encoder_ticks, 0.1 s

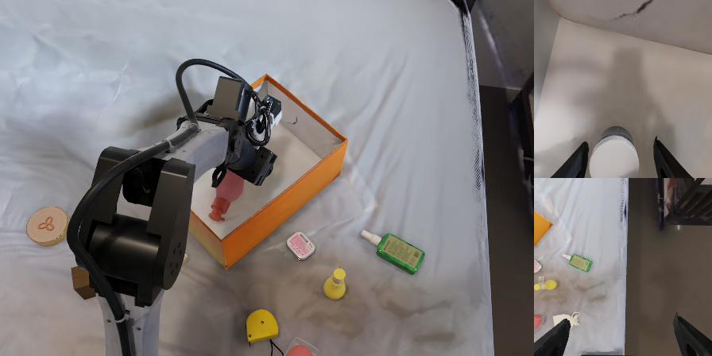R joints -13 77 100 -85 -6 -12, 276 -275 322, 48 0 -88, 2 -100 1, 92. L joints -4 122 82 -24 12 18, 489 162 29, 42 -23 -88, -43 -90 3, 56. Camera -13 50 815, 51 9 -85, 17 -98 0
1905,2927,3183,1086,1984,1908,92,2001,3437,2985,1770,2182,2255,56

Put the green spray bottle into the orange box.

1905,2927,3183,1086,1984,1908,92,1975,3357,3116,1592,2168,2101,57
